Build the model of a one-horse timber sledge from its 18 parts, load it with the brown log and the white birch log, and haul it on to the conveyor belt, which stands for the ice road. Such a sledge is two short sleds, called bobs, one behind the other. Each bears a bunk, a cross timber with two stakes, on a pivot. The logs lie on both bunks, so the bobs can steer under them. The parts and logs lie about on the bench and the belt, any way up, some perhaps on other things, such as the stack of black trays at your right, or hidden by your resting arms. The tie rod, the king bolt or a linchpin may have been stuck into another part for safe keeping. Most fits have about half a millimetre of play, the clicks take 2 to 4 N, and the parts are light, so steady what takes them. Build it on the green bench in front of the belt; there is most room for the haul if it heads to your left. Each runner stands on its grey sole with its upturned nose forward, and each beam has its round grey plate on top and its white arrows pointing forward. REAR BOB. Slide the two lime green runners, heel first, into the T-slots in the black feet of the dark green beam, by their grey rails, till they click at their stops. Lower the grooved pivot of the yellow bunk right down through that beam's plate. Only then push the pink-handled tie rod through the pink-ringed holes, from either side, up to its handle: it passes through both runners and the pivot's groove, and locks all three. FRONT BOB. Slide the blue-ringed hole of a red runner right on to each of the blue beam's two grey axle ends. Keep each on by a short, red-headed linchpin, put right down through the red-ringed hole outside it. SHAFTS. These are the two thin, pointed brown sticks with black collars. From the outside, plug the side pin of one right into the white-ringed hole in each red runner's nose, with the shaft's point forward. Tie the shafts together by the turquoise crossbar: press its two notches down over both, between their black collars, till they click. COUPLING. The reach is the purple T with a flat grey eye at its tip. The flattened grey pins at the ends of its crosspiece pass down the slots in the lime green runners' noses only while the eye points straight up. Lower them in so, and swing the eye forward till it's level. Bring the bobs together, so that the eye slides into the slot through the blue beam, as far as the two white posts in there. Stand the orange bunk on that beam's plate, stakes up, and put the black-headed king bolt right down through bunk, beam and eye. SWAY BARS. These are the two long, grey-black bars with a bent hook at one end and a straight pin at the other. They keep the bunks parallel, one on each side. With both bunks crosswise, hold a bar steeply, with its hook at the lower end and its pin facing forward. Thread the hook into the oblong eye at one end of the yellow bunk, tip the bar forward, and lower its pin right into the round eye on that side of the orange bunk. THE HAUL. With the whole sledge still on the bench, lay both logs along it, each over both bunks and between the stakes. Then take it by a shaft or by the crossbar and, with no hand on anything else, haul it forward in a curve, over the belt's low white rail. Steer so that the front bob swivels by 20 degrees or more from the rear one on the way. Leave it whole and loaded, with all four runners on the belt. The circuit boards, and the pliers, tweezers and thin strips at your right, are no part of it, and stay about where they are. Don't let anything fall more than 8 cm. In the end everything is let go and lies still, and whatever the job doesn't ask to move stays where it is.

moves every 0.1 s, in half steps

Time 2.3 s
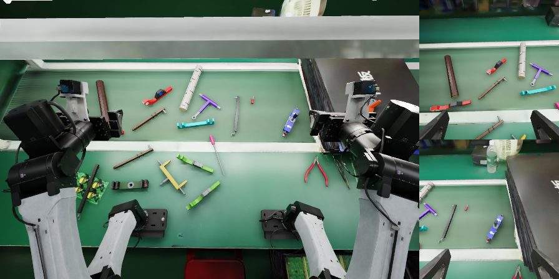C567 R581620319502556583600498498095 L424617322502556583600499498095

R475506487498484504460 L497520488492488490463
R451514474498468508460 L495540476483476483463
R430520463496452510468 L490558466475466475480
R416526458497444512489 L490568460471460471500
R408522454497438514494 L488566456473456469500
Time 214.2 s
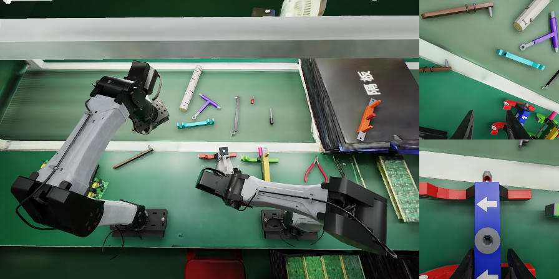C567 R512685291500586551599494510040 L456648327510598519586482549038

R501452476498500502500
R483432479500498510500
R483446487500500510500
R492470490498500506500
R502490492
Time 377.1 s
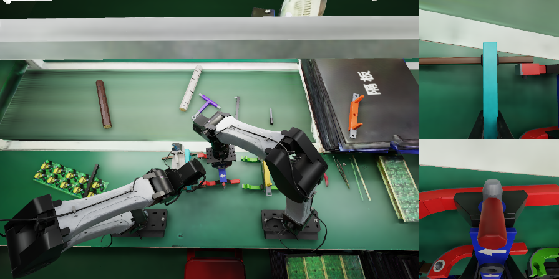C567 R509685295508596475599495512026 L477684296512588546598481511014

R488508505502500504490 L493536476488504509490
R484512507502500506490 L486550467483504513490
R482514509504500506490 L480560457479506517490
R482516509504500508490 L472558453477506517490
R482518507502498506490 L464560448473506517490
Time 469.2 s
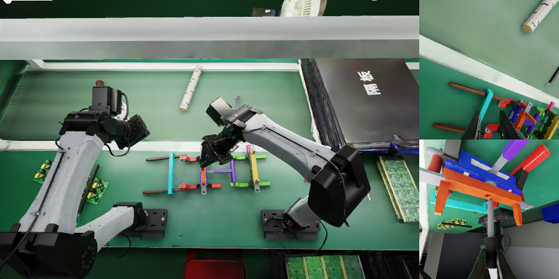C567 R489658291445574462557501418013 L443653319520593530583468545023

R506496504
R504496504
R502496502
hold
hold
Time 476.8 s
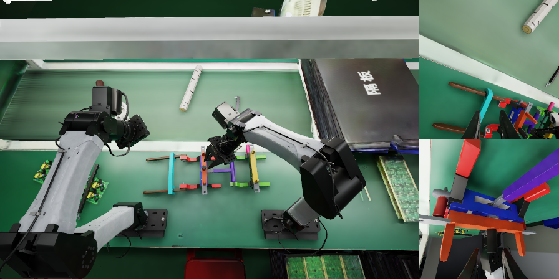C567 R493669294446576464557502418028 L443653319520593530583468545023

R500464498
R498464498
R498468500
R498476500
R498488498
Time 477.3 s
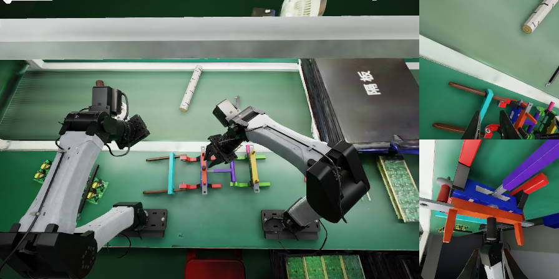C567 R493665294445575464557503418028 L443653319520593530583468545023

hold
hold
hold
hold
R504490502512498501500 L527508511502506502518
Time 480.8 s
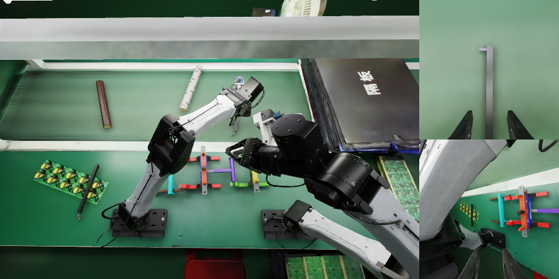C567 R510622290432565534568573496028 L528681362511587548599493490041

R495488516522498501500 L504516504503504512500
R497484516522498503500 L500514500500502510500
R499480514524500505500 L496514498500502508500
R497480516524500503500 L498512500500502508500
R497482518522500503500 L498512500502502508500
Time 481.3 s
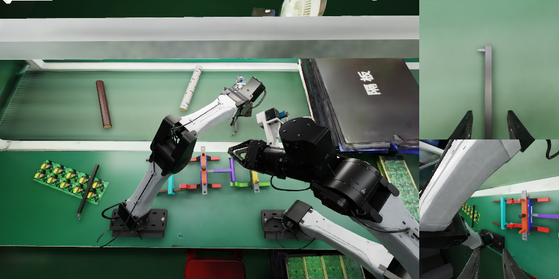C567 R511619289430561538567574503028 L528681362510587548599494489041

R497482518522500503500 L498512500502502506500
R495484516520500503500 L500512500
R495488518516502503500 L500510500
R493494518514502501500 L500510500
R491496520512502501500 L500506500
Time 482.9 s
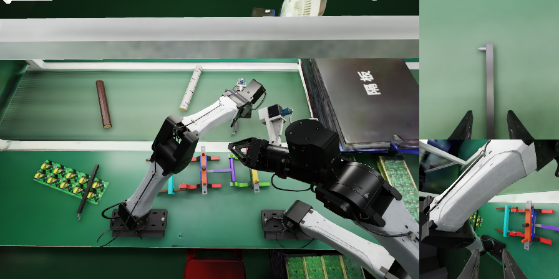C567 R511616292429555544565575512028 L528684362508587548599497488039

L505522514502500498489
L507528518502500498493
L505536518
L499538516
L499534514
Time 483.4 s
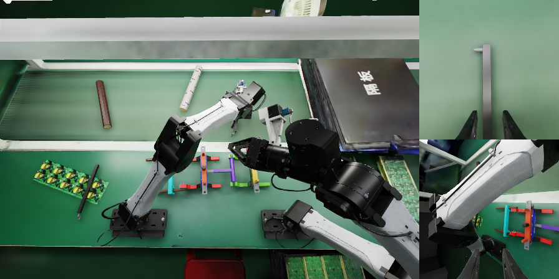C567 R511616292429555544565575512028 L530687363509587549599497488030

L499528512
L498528510498498502500
L494532508
L494532508
L494518510
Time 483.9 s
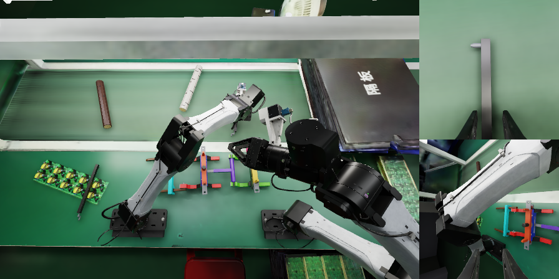C567 R511616292429555544565575512028 L530692364508587548599498488030

L498508510
L498504510
L496506510
L496506510
L496506510
L496506508
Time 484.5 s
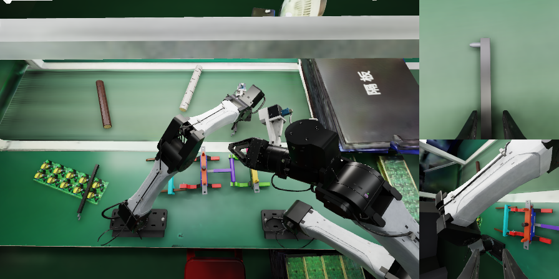C567 R511616291429555543565575511028 L530693364508587548599498488030

L496502508
L498496508
L500492508
L500494504
hold
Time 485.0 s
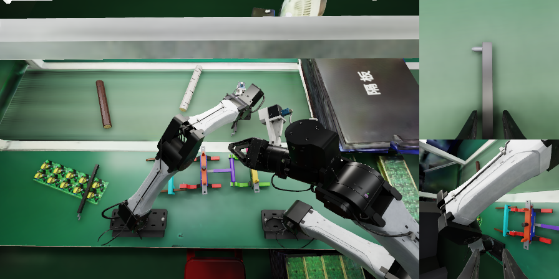C567 R511616291429555543565575511028 L529693365508587549599497488030

hold
hold
L498502498498500500470
L498502498498500500470
L500502498498500500488
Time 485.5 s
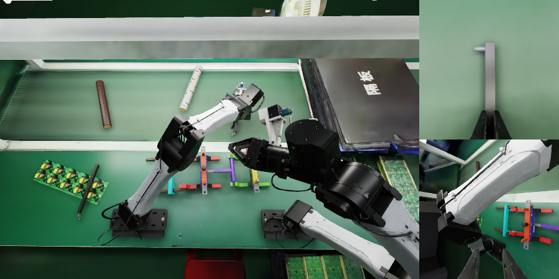C567 R511616291429555543565575511028 L529693365508587549599497488011

L500502498498500500490
L500502498498500500490
L500502498498500500490
hold
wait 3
R503520514504490494500 L506472506508500492490
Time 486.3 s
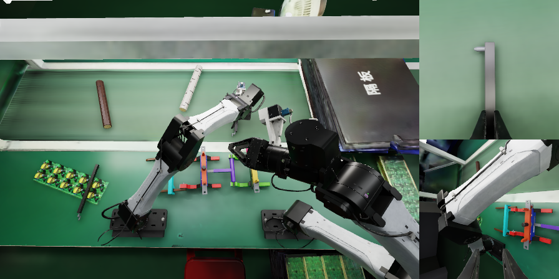C567 R511616291429555543565575512028 L529693365508587549599497488011

R505540528508480490500 L513444513517500483490
R506552536511474485500 L517424517521500477490
R502570538515462483500 L498416498529500471490
R500572538519452483500 L477408481532500465490
R497556530519456487500 L477410479531500467490
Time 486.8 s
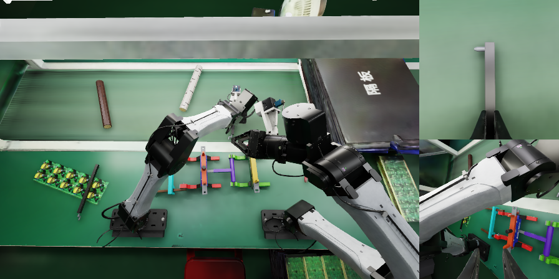C567 R515627301430561537571568521028 L524690360513584553599492488011

R495552526521454487500 L481402489536500462490
R497554526523454487500 L482404491540500458490
R501552526524458489500 L469420477534500462490
R508564536521460485500 L467412483538500458490
R508570538519458485500 L472400493544500454490
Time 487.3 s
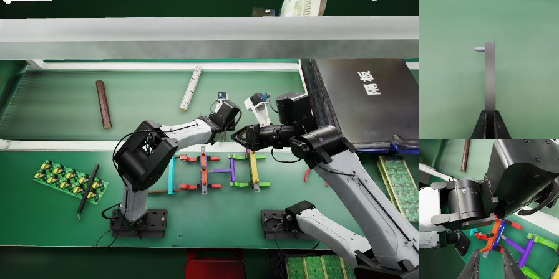C567 R517638309430566527570558542028 L514685353524573564597480488011

R507560532517462487500 L478404497540500458490
R508560534517462487500 L476402501542500458490
R508558536519462487500 L474400503544500456490
R508550534516466489500 L474410499540500460490
R508550540512470489500 L472406499542498460490
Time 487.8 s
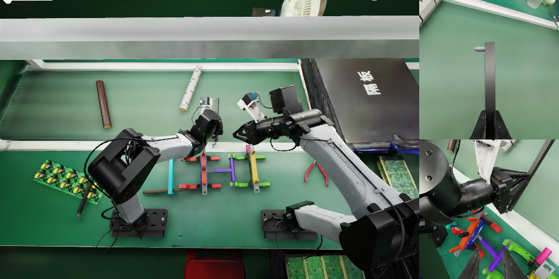C567 R520652317433572518567548557028 L504678351533558575593465486011

R508548546508474492500 L474400499544498458490
R506542538506478494500 L476406497540498462490
R503528518502484498500 L482398491540496462490
R500508500502488500500 L487390485542492460490
R498496496502492502500 L509378474542494460490
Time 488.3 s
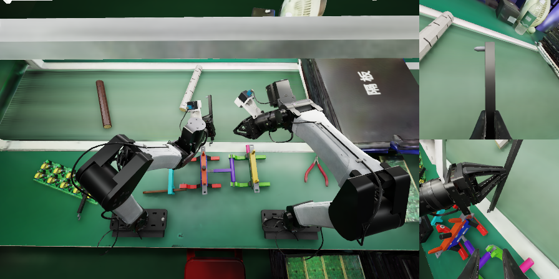C567 R521658324435575514563543564028 L498671349537540584587454483011

R498496494500494504500 L527370471542492460490
R498500492 L539374470538494464490
R500502492 L537390470533496469490
R500502492 L527408475525498473490
R500502492 L523420479521498477490
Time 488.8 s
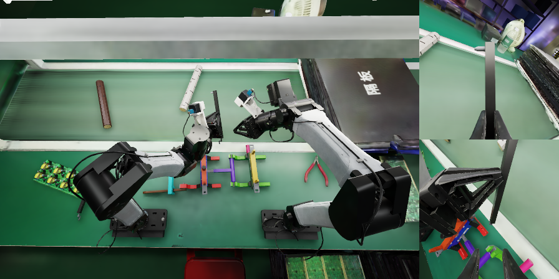C567 R521657323434574513561543566028 L506659344540523588581446477011

R498504494 L521424481519500479490
R498504496 L521426483517500479490
R500504498 L519426485517500479490
L517424487517502481490
L517426487517502481490
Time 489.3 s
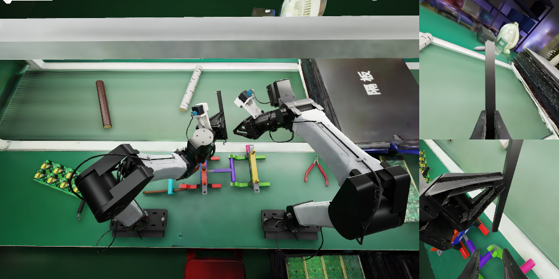C567 R521658323433573512561544566028 L509656342542520589579445475011

L515428487517502481490
L517428485517502481490
L515432487515502481490
L510436490515500483490
L506438492513500483490
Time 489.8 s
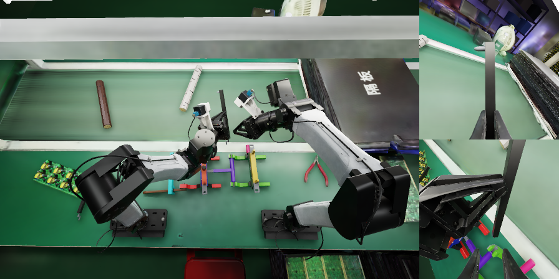C567 R521658323433573512561544566028 L511653341543517589578444473011

L504442492513500485490
L506444492513500485490
L506444492513500485490
L504450492511502487490
L500464496508500490490
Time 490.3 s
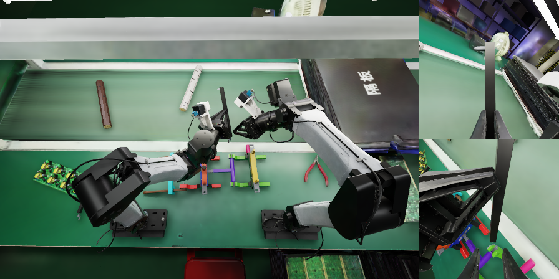C567 R521658323433573512561544566028 L512647341544510589575441470011

L500484498
hold
L502510500
L500510500
L500510500
L500510500
L500510500
L500510500
L500510500
L500510500
L500510500
R490508504 L500510500
R480514507502502498500 L500508500
R476518511 L500508500
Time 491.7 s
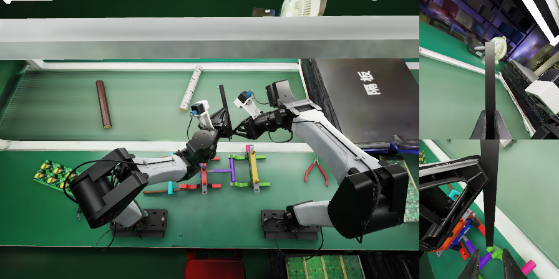C567 R520659323433574512561545565028 L512645340543508590574439470011

R477516513 L500506500
R481510517 L500506500
R485508515 L500506500
R486508511
R486510505
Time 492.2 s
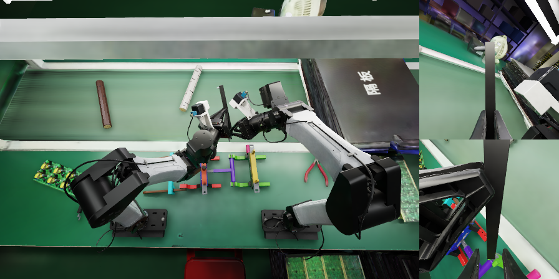C567 R517662324433574512562545565028 L512646340543509590574440470011

R486514503500500498500
R488510505
R492506506
R494500506
R494496506
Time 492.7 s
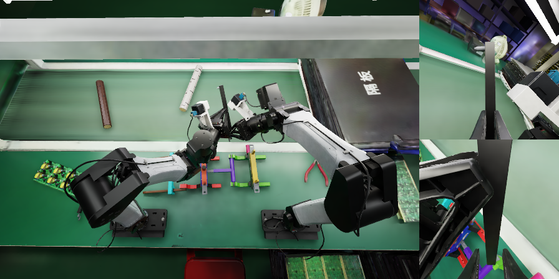C567 R516664324434574511562546564028 L512646340543509590574440470011

R494496506
R494496506
R496496506
R498496506
R500496504
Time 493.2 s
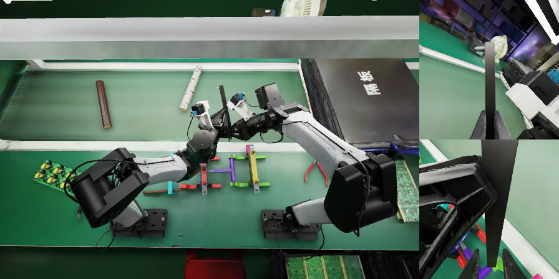C567 R515664324434574512562545565028 L512646340543509590574440470011

R498496504
R498496502
R498496502
R498496502
R500496502
R500496502
R500496502
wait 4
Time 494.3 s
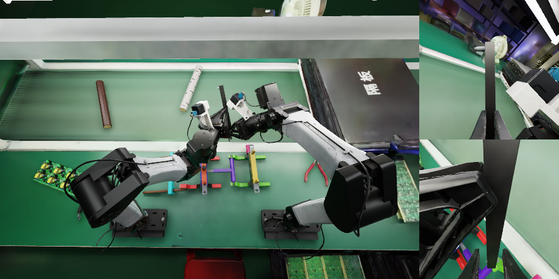C567 R515663324434574512562544565028 L512646340543509590574440470011

R500500500500500500472
R500500500500500500472
R500500500500500500489
R500500500502500500492
R500500500502500500492
R500500500502500500492
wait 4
L498500500500500502514
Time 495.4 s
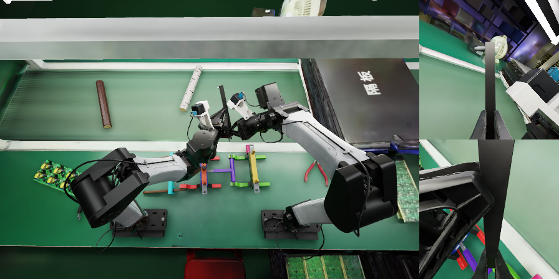C567 R515663325434574512563544564009 L512646340543509590574440470011

L496500500500498502512
L492500490500498502510
R500502494 L489498480
R502502492 L485496477
R502500494 L489484480
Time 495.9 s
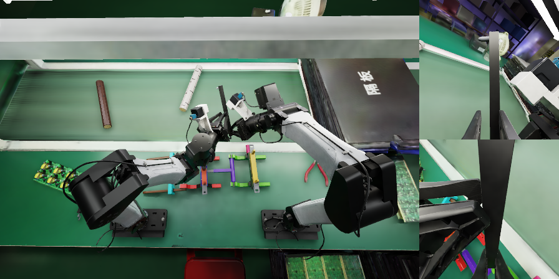C567 R515664325434574513562543565009 L511649338544511589575441471022

L489480484
L489480486
L489482482
L491478480504500496500
L491474480
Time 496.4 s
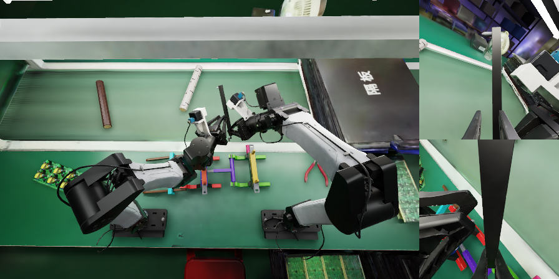C567 R515663325434574513562543565009 L509649335544512589575441471022

L493474486
L496476492
L498478496
L498480496
L498480496
L498480496
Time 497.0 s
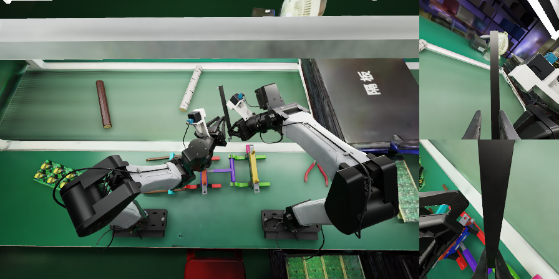C567 R515663324434574513562544565009 L509648334544511589575441470022

L498482498
L498488498
L500494500
hold
hold
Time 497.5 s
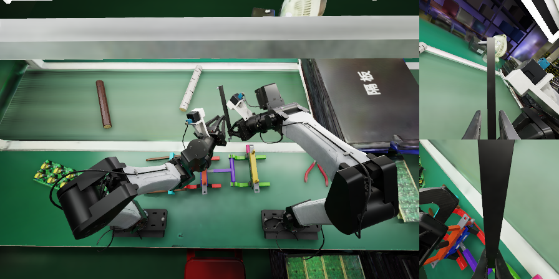C567 R515663324434574513562544565009 L509646334544509590574440470022

hold
R510500496510486500492 L489510486490510510500
R520500489518472499492 L475522475483522521500
R527500483528460499492 L464532464477530529500
R529498479532452499492 L464546460474536535500
R527496473534446500492 L470566453468540543500
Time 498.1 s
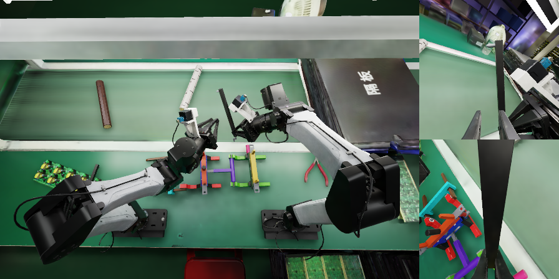C567 R520664324434575511552534578009 L502644329552519584576444466022

R525496469534444500492 L474580447464544548500
R525494467534444500492 L471584441462546548500
R525494467536444500492 L469584439462546548500
R525492469536444502492 L467580435460546546500
R525490469536444502492 L467570433462546544500
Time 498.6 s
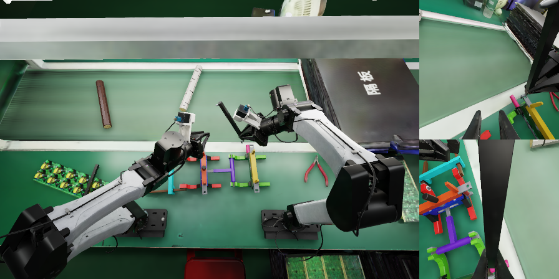C567 R526664321434574506526516595009 L495656320560548564580457458022

R523492471536444502492 L467554435464546540500
R523490475536444502492 L465546435466546538500
R527504481528456503492 L463542436468546535500
R531518483518468503492 L461542434466546536500
R519518485508480506492 L459538432467546533500
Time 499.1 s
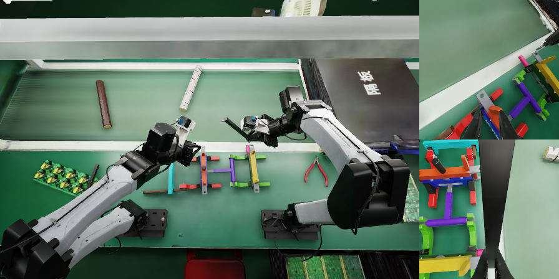C567 R532665320434575504502496600009 L487663311558571540578466447022

R507516484500486506492 L461532436469544531500
R497512480494490506492 L469530443473536525500
R495508482494494504492 L474526449475532521500
R495508482492496504492 L476520457477526517500
R495508482490498504492 L479514467481522515500
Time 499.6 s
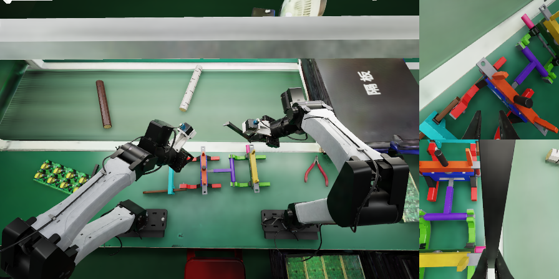C567 R533666319433574503497493600009 L480668302550584520572471437022

R497506486492498504492 L483508471482518511500
R498504490494498504492 L487506475484516509500
R500502494 L491502480486512505500
L489502484486512507500
L487502489484512507500
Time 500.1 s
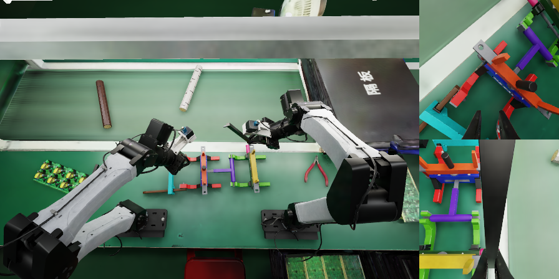C567 R532666317431573500496496600009 L477670299545588511569473433022

L487502489482512509500
L492502490484510505500
L495500488488508503500
L498498490492504498500
L502496494492502498500
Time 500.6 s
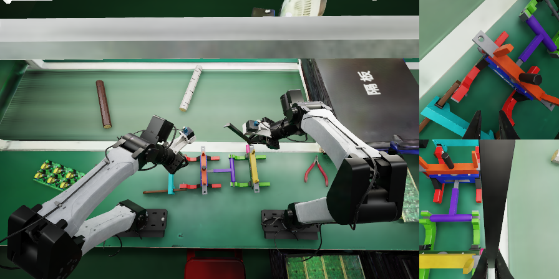C567 R532666317431573500496496600009 L476671298542591506568473431022

L502494496492500496500
L502494496492500496500
L502496496494500496500
L502498496
L502498496
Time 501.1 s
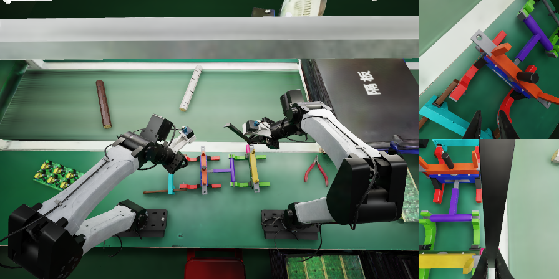C567 R532666317431573500496496600009 L476670298543590504567471432022

L502498500
hold
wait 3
R502504502
R504508502
R506510502
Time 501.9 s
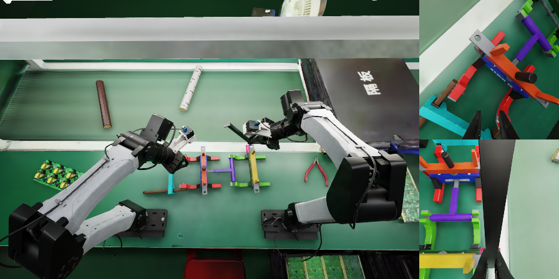C567 R533667317431573500497497600009 L476670298543590503567470432022

R504510502
R502506504
R502506504
R504506504
R504508504504498498492
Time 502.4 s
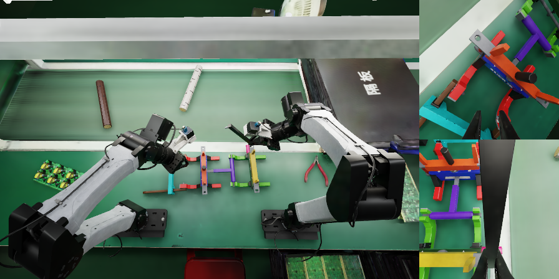C567 R533669317432573499497498600009 L476670298543590503567470432022

R504508504
R506508504
R506508504
R504506504
R502504504
